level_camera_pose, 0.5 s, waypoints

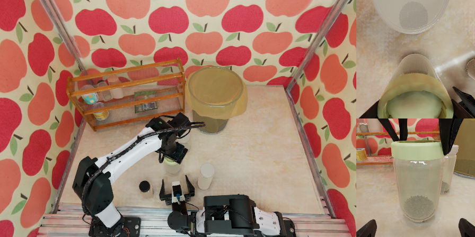R -31 858 270, -17 3 98, 99 0 17, 96. L -41 776 353, 7 99 12, 87 0 -49, 78. Camera 919, -2 82 57, 100 2 0
R492715317483503598599500517096 L490694338507599512587500451078

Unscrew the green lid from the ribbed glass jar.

R492715317482503598598499518096 L490694338507599512587500451096
